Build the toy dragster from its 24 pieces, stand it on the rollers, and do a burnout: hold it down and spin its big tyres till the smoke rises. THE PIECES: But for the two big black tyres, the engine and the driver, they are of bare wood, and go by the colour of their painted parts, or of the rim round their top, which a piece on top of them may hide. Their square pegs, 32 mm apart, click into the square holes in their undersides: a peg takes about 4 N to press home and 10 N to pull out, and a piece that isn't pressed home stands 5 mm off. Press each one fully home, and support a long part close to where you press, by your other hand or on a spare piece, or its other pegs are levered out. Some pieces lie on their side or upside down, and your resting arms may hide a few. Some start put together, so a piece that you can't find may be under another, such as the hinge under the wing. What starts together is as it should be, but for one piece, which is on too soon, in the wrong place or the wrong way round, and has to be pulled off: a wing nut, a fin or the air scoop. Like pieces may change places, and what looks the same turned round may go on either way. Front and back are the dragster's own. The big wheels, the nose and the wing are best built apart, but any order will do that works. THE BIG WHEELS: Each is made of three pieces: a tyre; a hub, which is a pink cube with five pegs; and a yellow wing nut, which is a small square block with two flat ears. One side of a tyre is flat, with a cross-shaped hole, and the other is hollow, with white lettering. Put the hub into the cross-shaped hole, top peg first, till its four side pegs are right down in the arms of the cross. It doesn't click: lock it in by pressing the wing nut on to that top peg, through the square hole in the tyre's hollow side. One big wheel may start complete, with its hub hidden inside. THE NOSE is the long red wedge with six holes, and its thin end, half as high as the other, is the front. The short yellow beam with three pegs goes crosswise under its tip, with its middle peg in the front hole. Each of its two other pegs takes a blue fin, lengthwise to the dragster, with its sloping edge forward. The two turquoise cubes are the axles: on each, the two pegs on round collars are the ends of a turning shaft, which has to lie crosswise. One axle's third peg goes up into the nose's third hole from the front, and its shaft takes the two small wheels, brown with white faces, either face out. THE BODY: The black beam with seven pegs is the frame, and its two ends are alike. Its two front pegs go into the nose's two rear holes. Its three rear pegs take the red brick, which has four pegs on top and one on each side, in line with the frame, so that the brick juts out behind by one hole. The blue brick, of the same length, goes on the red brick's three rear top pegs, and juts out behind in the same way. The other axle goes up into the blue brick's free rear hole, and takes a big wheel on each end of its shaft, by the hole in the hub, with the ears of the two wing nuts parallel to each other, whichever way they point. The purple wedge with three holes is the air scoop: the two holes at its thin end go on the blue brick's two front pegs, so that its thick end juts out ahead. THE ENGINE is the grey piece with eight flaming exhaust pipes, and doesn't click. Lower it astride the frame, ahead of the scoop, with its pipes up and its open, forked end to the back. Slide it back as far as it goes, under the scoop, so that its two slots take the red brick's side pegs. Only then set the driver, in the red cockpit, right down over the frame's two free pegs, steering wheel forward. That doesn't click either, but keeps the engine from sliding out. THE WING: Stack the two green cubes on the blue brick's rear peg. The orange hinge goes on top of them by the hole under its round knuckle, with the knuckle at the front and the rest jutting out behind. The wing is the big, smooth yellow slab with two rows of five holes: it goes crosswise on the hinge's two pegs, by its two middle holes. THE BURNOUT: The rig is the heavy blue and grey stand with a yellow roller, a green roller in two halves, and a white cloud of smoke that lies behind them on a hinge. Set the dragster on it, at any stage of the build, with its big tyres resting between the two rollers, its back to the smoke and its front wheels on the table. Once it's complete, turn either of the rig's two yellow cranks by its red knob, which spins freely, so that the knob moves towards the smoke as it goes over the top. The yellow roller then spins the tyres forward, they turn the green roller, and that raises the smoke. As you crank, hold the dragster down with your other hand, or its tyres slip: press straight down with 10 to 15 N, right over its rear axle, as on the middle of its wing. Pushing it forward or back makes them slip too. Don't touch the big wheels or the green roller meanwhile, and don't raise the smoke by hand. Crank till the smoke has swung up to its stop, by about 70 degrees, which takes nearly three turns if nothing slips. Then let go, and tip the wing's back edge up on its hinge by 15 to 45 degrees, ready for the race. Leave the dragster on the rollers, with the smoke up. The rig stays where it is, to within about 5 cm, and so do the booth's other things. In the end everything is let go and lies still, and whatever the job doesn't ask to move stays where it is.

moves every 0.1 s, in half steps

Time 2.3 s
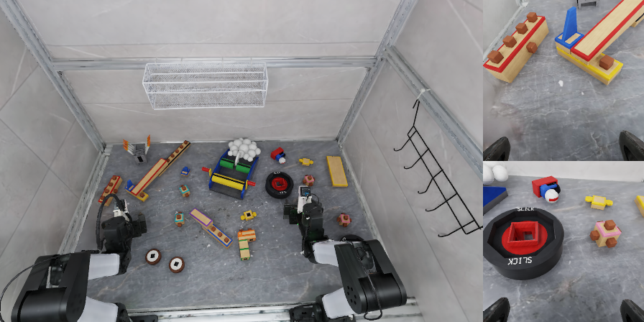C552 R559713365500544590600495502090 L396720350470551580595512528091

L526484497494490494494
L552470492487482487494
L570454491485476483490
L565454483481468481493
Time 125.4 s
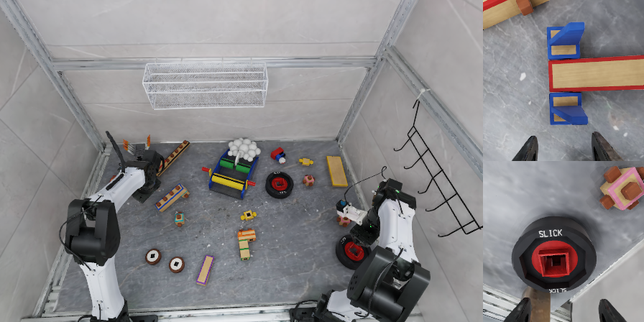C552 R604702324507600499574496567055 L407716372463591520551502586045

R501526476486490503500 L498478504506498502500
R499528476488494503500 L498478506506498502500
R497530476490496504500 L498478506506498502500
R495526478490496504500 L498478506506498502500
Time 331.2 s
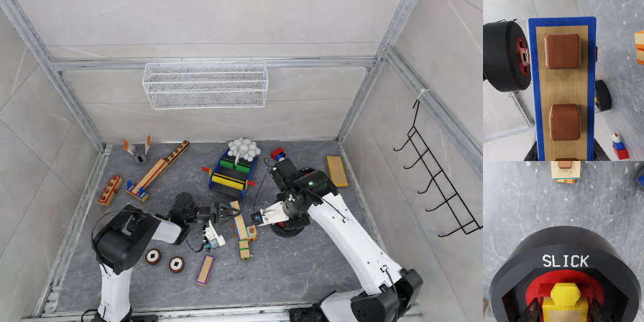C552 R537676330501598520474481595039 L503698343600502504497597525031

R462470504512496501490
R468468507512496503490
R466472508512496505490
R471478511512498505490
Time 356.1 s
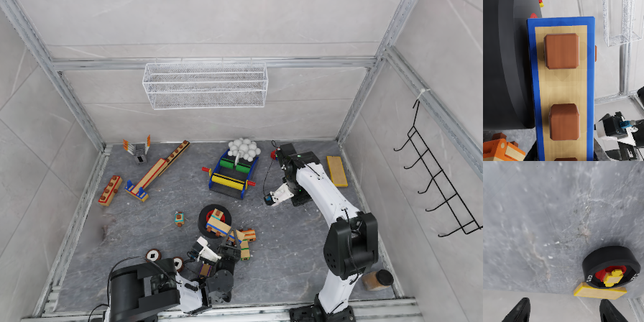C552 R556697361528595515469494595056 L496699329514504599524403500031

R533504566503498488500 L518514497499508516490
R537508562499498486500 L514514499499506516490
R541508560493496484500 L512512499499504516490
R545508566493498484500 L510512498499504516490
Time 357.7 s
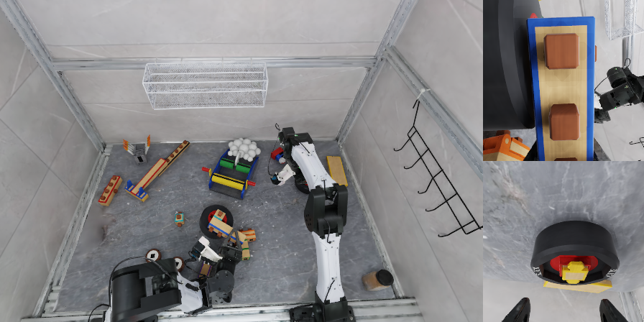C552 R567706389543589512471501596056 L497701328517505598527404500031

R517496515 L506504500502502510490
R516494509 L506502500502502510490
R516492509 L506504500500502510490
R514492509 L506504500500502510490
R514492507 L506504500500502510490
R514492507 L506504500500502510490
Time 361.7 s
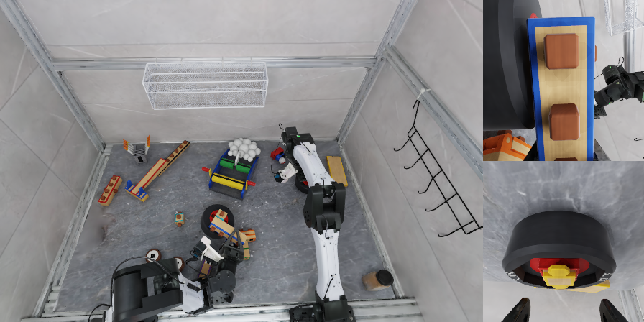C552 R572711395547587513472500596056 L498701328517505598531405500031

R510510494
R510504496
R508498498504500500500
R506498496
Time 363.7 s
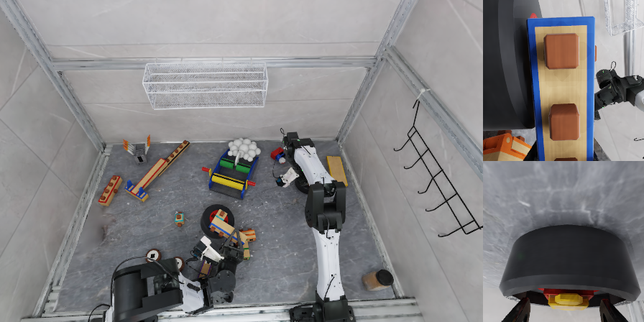C552 R574717393548587511473503596056 L498701328517505598531405500031

R500472502508500500500
R500474502506500500500
R500474500506500500500
R500476500
R500476500
R500476500
R500476500
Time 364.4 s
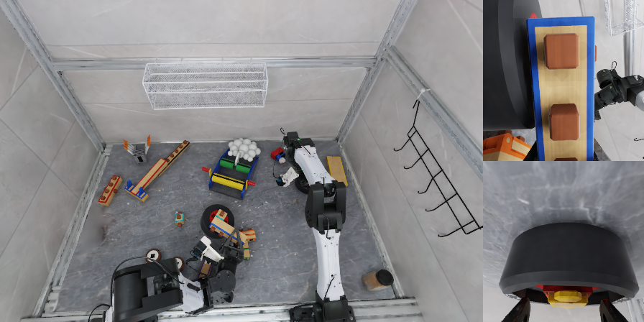C552 R574716394548587512473502596056 L498701328517505598531405500031

R500476500
R500478500
R500488498
hold
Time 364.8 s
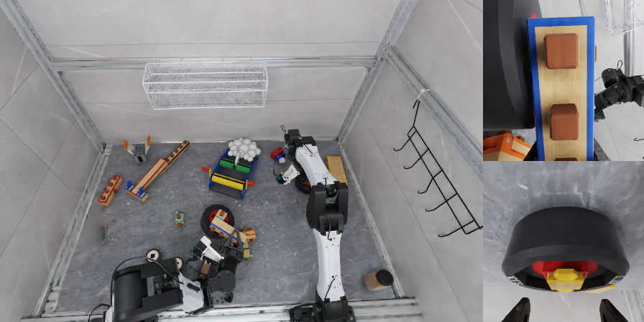C552 R574712394548587514473499596056 L498701328517505598531405500031

R500506498
R500506500
R500506500
R500506500
R500506500
R500506500
R500506500
R500506500
R500506500
R506516502
R510524502
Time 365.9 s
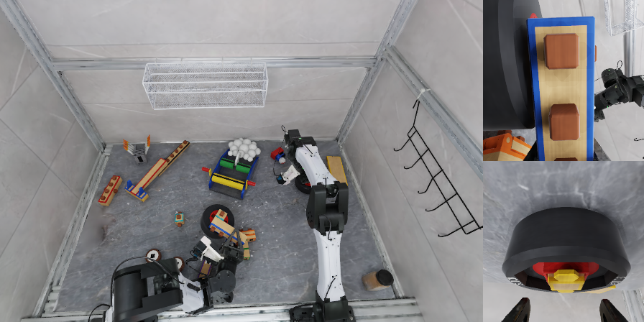C552 R574713394548587514473499596056 L498701328517505598531405500031

R510524502
R510524502
R508522504
R508524504
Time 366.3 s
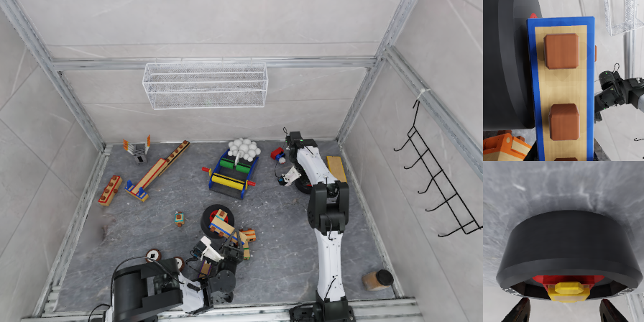C552 R576716394548587514473499596056 L498701328517505598531405500031

R508522504
R508524504
R508526502
R506524502
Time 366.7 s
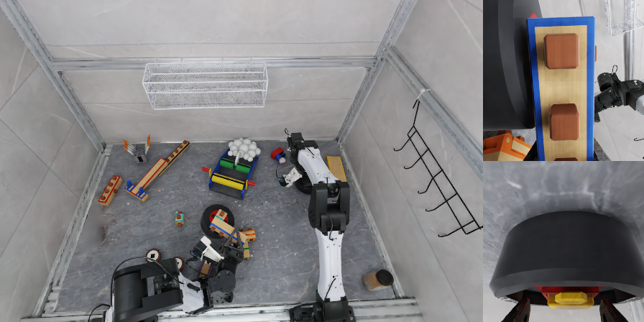C552 R578717394548587514473499596056 L498701328517505598531405500031

R502520502
R500518502
R500518500
R500518498
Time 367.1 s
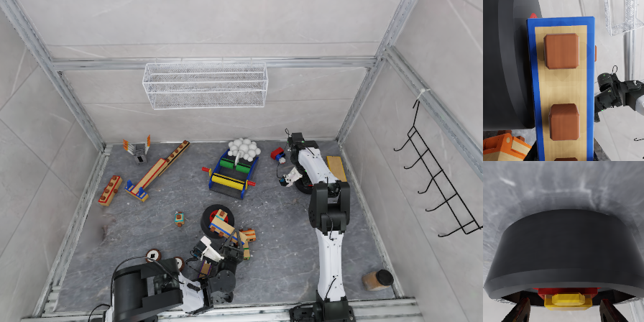C552 R578717395548586515473499596056 L498701328517505598531405500031

R500518498
R500518498
R500518498
R500518498
R500518498
R500518498
R500518496
R500518496
R500518498
R500516498
R498516498
R498516498
R498516498
R498516498
R498514498
R498514498
R498514498
R498514498
R498514498
R498514498
R498514498
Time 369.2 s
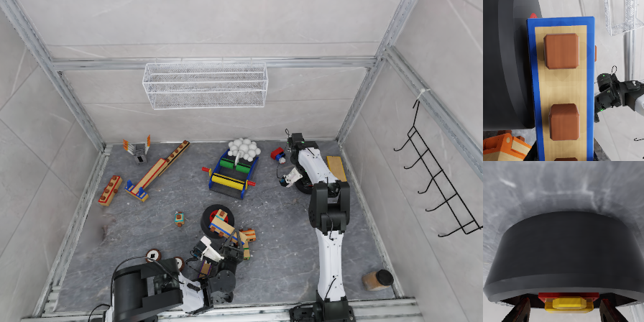C552 R578718394548587514473499596057 L498701328517505598531405500031

R498512498
R498508500
hold
hold
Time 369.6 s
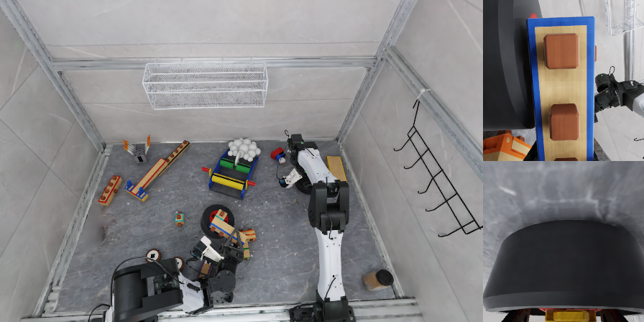C552 R578720394548587513473500596057 L498701328517505598531405500031

hold
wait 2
R498500502500500502460
R500500502500500502460
R500500500500500502461
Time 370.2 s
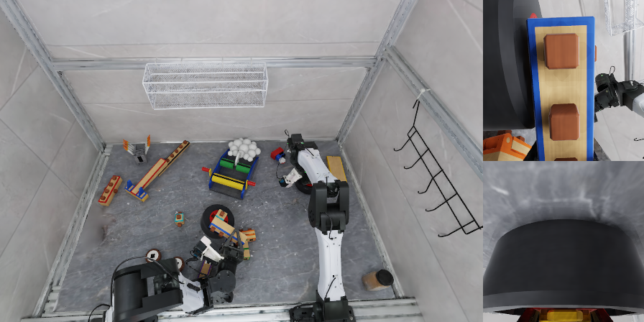C552 R578720395548587514473499596039 L498701328517505598531405500031

R500500498500500502462
R500500498500500502462
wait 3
R500500496
R500500496
R500500496
hold
hold
R500470494498500500490
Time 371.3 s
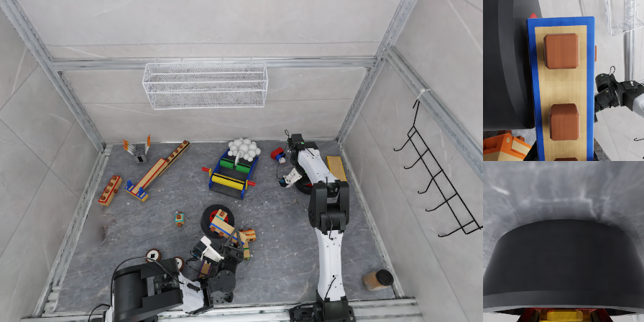C552 R578720395548587514473499596039 L498701328517505598531405500031

R502440490
R505422488496500498490
R488400491502496498490
R470388495508492500490
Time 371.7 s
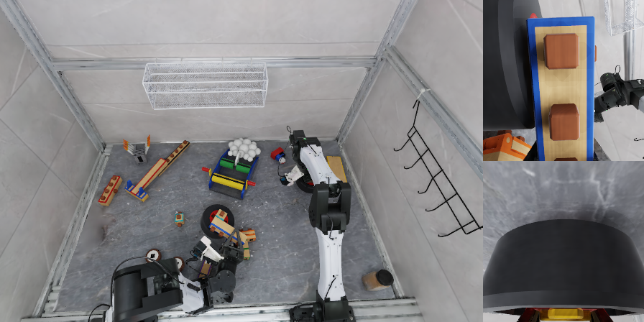C552 R578714393546588511473502596039 L498701328517505598531405500031

R460394490508490500490
R441396485514484505490
R421400484520478509490
R409408480524474511490
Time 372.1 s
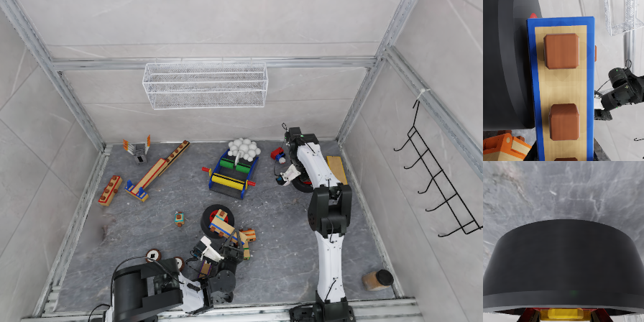C552 R570706389541590514466501594039 L498701328517505598531405500031

R430428491522480509490
R434434493520480509490
R434436491518480507490
R427430479518478507490
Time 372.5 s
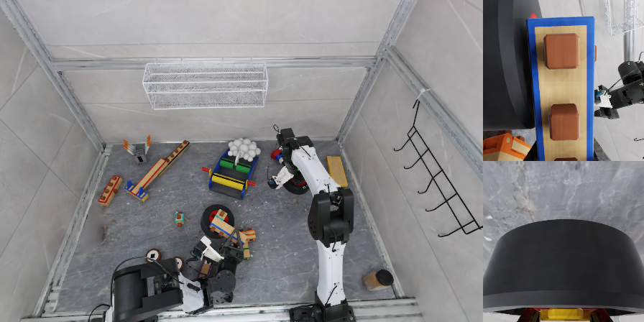C552 R560703384535592519456498590039 L498701328517505598531405500031

R441430485518482505490
R435426483520480507490
R435428483518480507490
R427428473516478507490
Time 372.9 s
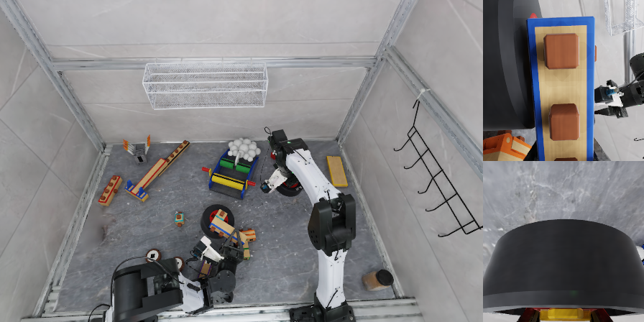C552 R550697380529592525447494585039 L498701328517505598531405500031

R441434481516482507490
R441434471514482507490
R442436463510480504490
R434434455510478504490
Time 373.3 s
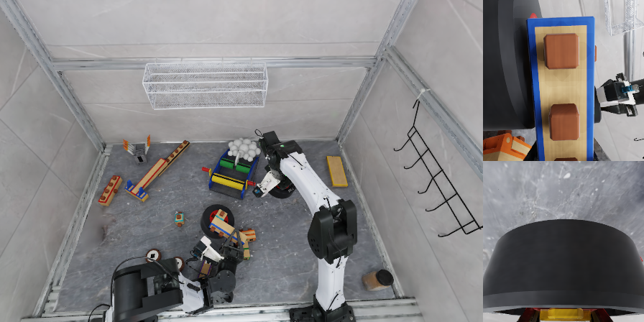C552 R540693375523593529439491579039 L498701328517505598531405500031

R446438464510482504490
R444434463510482506490
R444430465512482507490
R436424463514480509490
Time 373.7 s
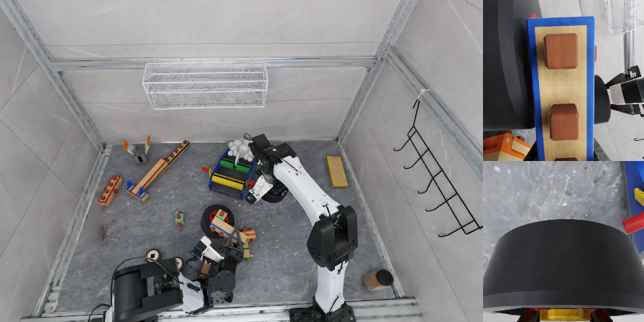C552 R532689368518594530432491572039 L498701328517505598531405500031

R443424471516482509490
R439420471516482511490
R435418473518480511490
R425414469517478513490
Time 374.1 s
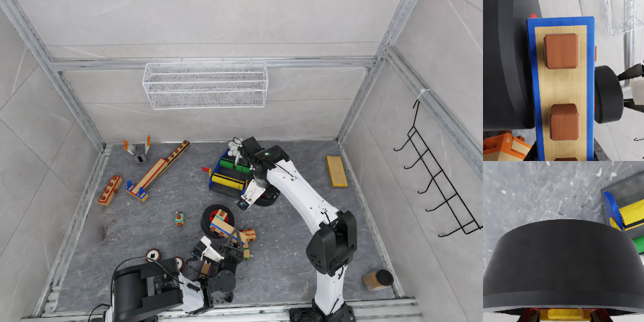C552 R522685362513594531425489565039 L498701328517505598531405500031

R441422475517482513490
R441422473517484513490
R441422473517482513490
R439422475517484513490
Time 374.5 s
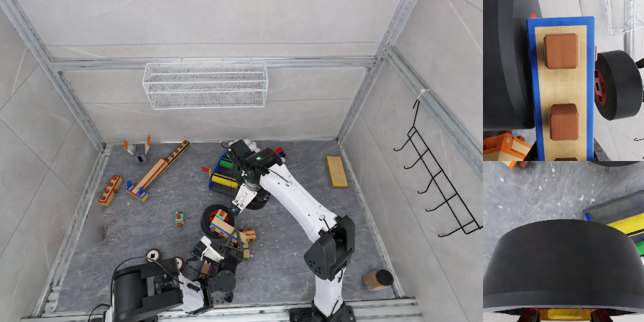C552 R513681357506594533419485557039 L498701328517505598531405500031

R437432483518484511490
R442444491518486509490
R460456500516492507490
R466466504516494505490
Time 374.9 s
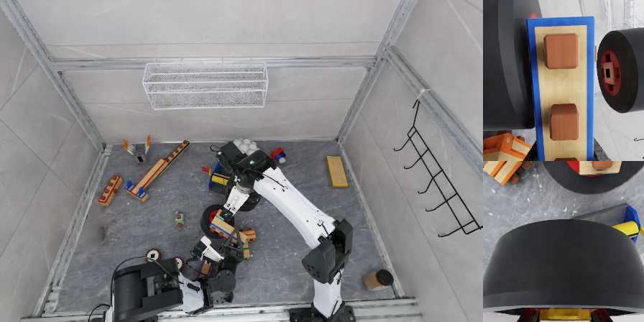C552 R506677354501593536416482551039 L498701328517505598531405500031

R464472508516494505490
R467472511516496505490
R471480515516498505490
R475486517516500505490
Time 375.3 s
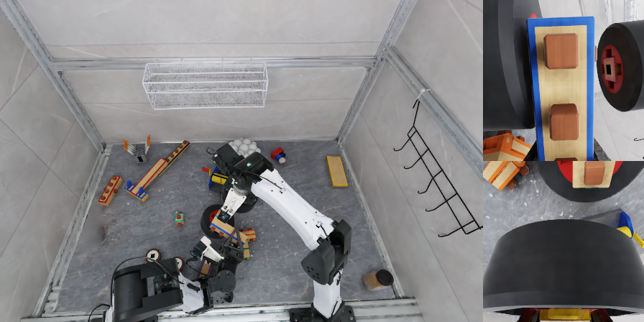C552 R503677353500593537415481548039 L498701328517505598531405500031

R477490517514500505490
R479496515514500503490
R479496513514500503490
R481492513514500503490
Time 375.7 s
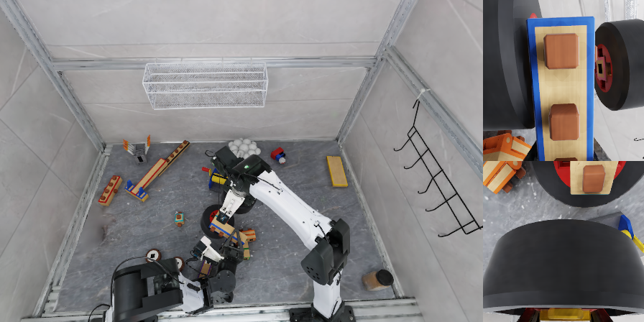C552 R502680353500593537414481548039 L498701328517505598531405500031

R483486515514502503490
R483482515514502505490
R485480515514502505490
R485482513514502503490
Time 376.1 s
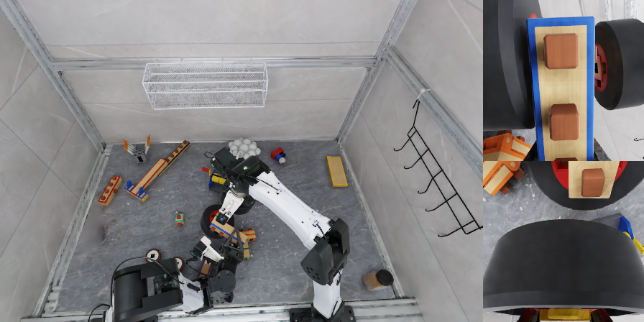C552 R502681353500593537414481547039 L498701328517505598531405500031

R487480513514502503490
R487478513514502503490
R487478511514502503490
R487478511514502503490
R487478511514502503490
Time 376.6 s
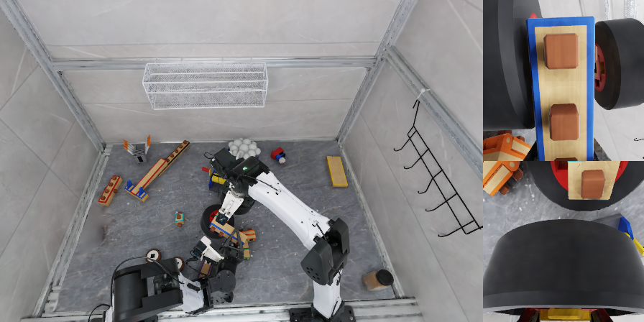C552 R502681353500593537414481547039 L498701328517505598531405500031

R489476514514502505490
R489474514514502505490
R489474512514502503490
R489472512514502505490
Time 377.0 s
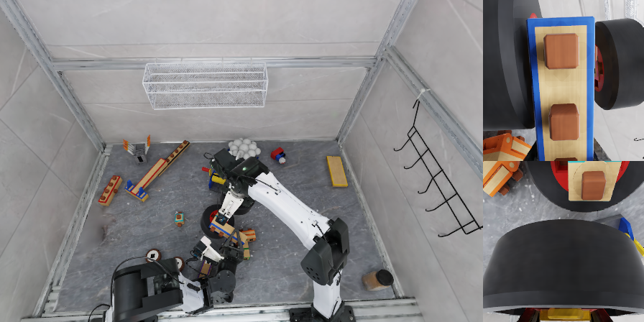C552 R501682353500593537414481547039 L498701328517505598531405500031

R489472512514502505490
R489472512514502505490
R484470499518506505490
R481468487522508505490
R473470471522506507490
R470464463520502511490
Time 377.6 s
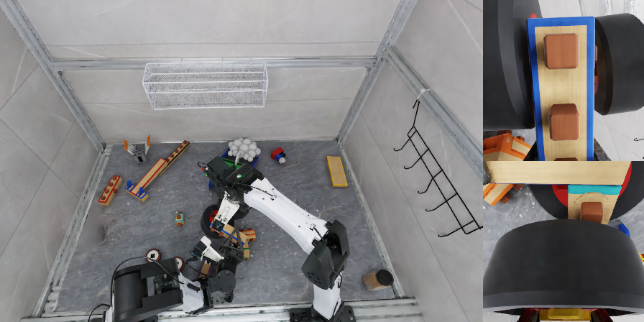C552 R499683349501592539413481546039 L498701328517505598531405500031

R470458465519502513490
R471458471517502515490
R477462479515502513490
R481466485513504513490
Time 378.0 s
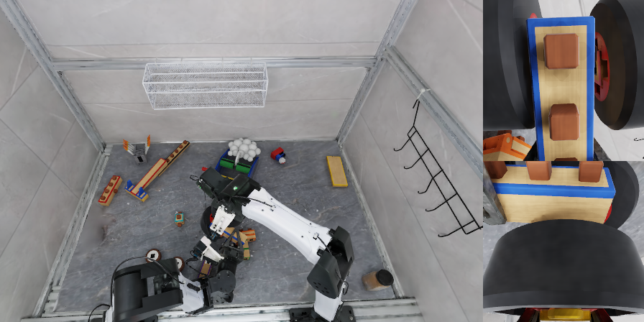C552 R495683343497591542412478543039 L498701328517505598531405500031

R482466489514504511490
R486466491514504511490
R488470495514504511490
R488476499514504511490
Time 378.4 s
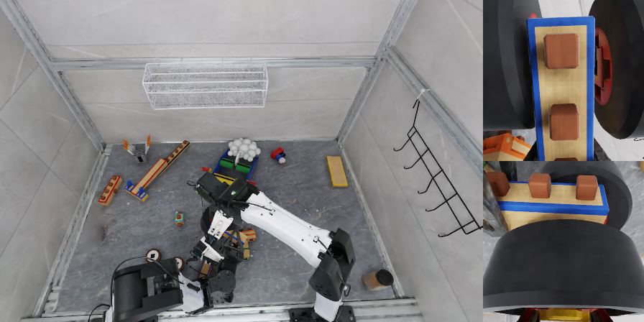C552 R493683340497590543412477542039 L498701328517505598531405500031

R488480503514504511490
R486482505512504509490
R486484505510504508490
R486486505510504508490
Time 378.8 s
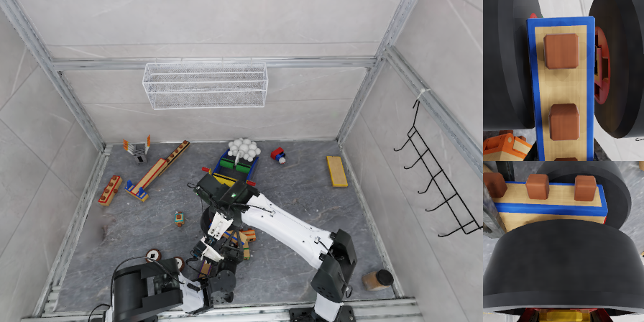C552 R493683340496590544413475542039 L498702328517506598532405500031

R486486503508504508490
R488484505508504508490 L500496500
R488482505508504508490 L500494500
R488482505508502508490 L500494500
R488482505508502508490 L500494500
R488482505508502508490 L500494500
R486482505508502508490 L500494500
R486482505508502508490 L500494500
R488482505508502508490 L500494500
R488482505508504508490 L500494500
R488482505508504508490 L502494500
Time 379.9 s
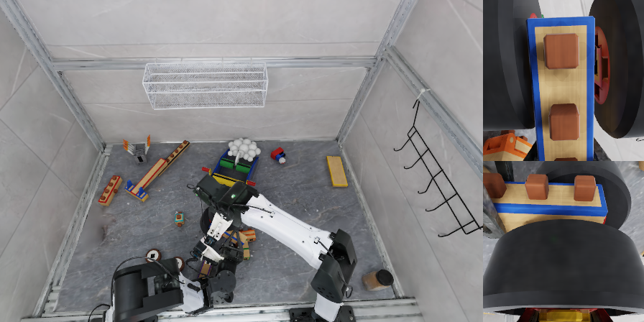C552 R493684340496589545413475542039 L498702328517506598532405500031

R488482505508502508490 L502494500
R488482505508502508490 L502494500
R492474508506502508490 L502494500
R496464508504504508490 L502494500
R494470508504502508490 L502494500
R490474506504502508490 L502496500
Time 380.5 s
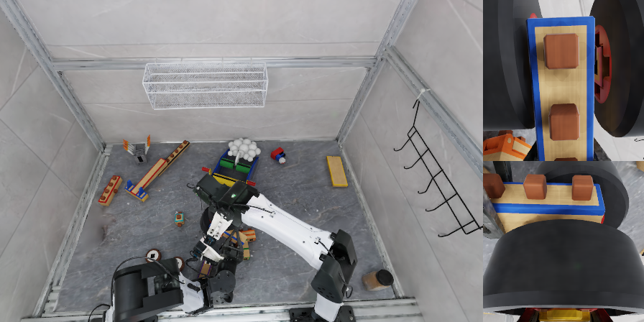C552 R493683340496589545413475542039 L498701328517505598531405500031

R486484503502502508490
R484488503504502508490
R484490503504502508490
R484492503504502508490
R486492505504502508490
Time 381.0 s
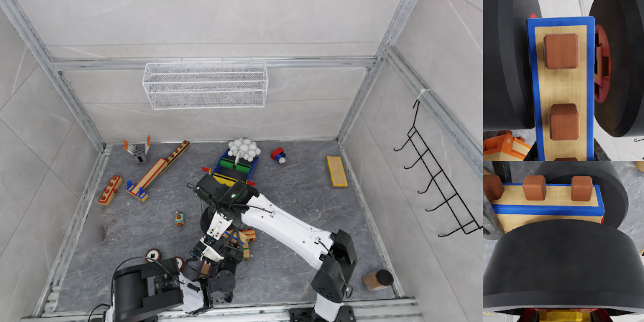C552 R493683340495589545413474543039 L498701328517505598531405500031

R486492505504502508490
R488492505502502506490
R488492503502502506490
R488492503502502506490
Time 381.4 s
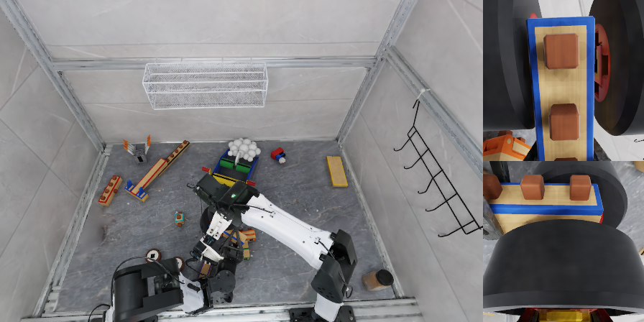C552 R492683341495589545413474543039 L498701328517505598531405500031

R488492503502502506490
R490492504502502506490
R490492504502502506490
R490492504
R492492504
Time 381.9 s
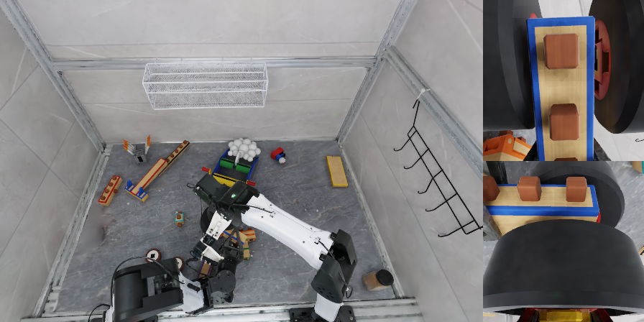C552 R492683341494589545414473543039 L498702328517505598532405500031

R492492504
R492494504
R492492504
R492492504
R492492504
R492494504
R492492504
R492494504
R492494504
R494486504
R496480506500500500490
R496482506
R494486506
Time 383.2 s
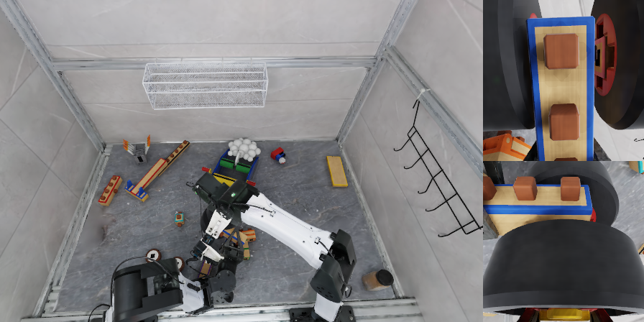C552 R492682341494589545414473543039 L498701328517505598531405500031

R494494502
R492498502
R494498504
R494498504
R494496504
R494496504
R494496504
R494496504
R494496504
R494494504
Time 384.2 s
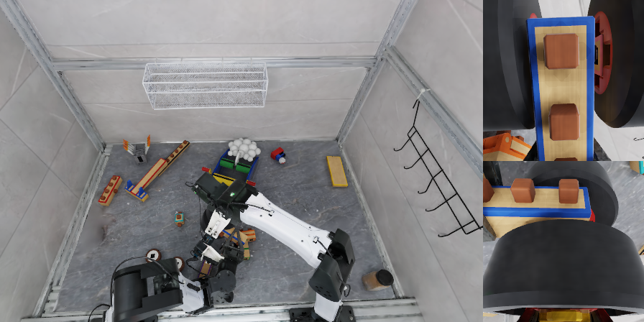C552 R491682341494589544414473543039 L498701328518505598531405500031

R496494502
R498494500
R500496500
R500496500
R500496500
R500496500
R500496500
R500496500
R500496500
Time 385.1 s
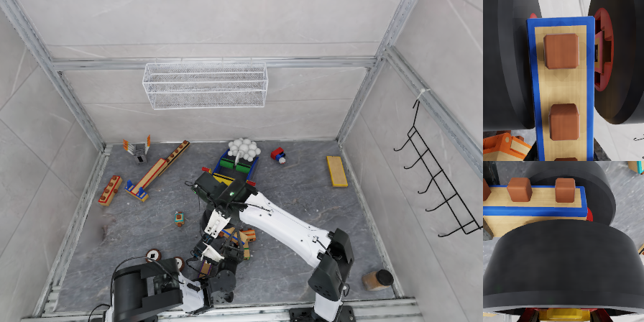C552 R491682341494589545414473543039 L498701328518505598531405500031

R500496500
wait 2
R502500502
R506502504
R506502504
R504504504
R502508502498500500490 L500498500
R502512502 L502496498
R500518500 L504492498500502498490
R498522498496500498490 L506488498502504498490
R498526496494500498490 L506484500502504496490
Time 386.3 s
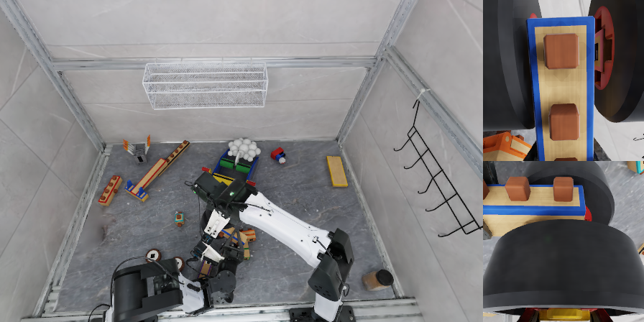C552 R491682341494589545414473543039 L498701328518505598531405500031

R498530496492500498490 L508480500502504494490
R498530494492498498490 L510480498502504494490
R498532494492498498490 L512478499502504494490
R498532494492498498490 L512478501502504494490
R498530494492498498490 L512478499502504494490
R500526496494500498490 L508482500502504496490
R500522498496500500490 L506488500
R502516502498500500490 L502494500500502498490
R502514502 L500498502500502500490
R504510504500502500490 L500500502500500502490
R504510502
R504510502
R504510502
R504510502
R504510502
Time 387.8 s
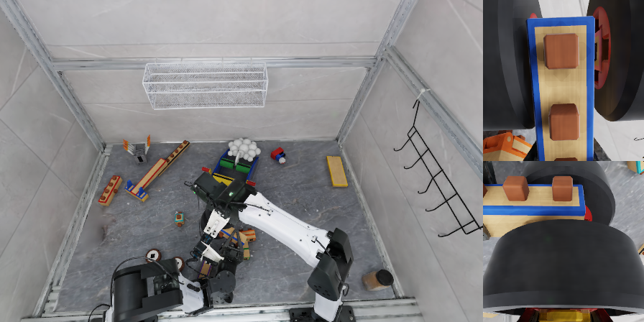C552 R490682341494589545414473543039 L498702328517506598531405500031

R504508500
R502506500
R502506500 L502496500
R502506500 L502496500
R502506500 L502496500
R502506498 L502496500
R502506498 L502496500
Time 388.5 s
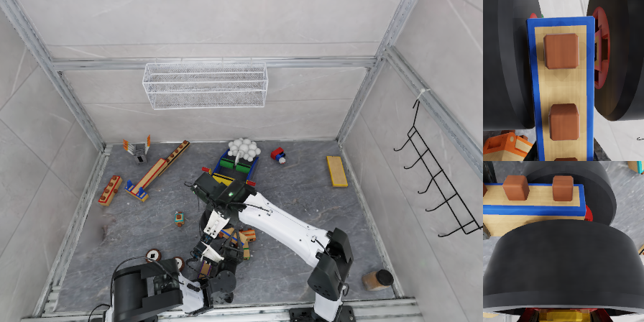C552 R490683342494589545414473543039 L498702328517506598533405500031

R502504498 L502494500
R502504498 L502494500
R504504498 L502494500
R504504498 L502494500
R504500496 L502494500
R504496494 L502494500
R504494494 L502494500
R504490494 L502494500
R506492496 L502494500
R506490496 L502494500
R506490496 L502496500
R506490496 L502496500
R506492496 L502496500
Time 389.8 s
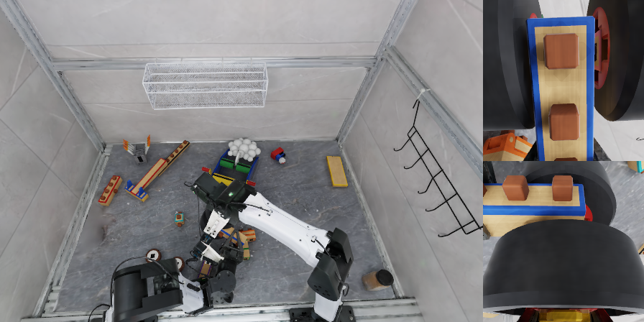C552 R490683342494589545414472544039 L498702328517506598532405500031

R506492496 L500496500
R504492496 L500496500
R504492494 L500496500
R504492496
R506492496
R506492496
R506492496
R506492496
R506492496
R508488496
R510484496500500500490
R508486496
R504492494
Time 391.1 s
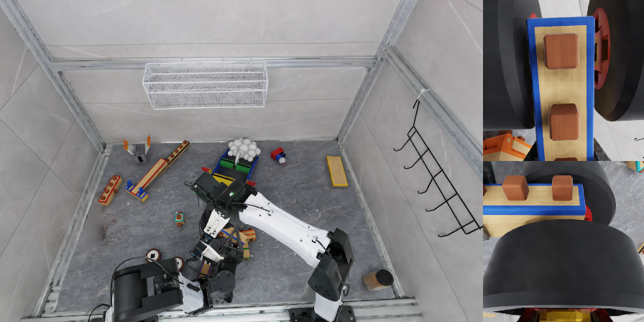C552 R490682342494589545414472543039 L498701328517505598531405500031

R502494492
R502496492
R504496494
R504496494
R504496494
R504496494
R504496496
R504496496
R504496496
R504498496
R504496496
R504498496
R504498494
R504498496
R504498496
R504498496
R504498496
R504492494
R506486494
R504486496
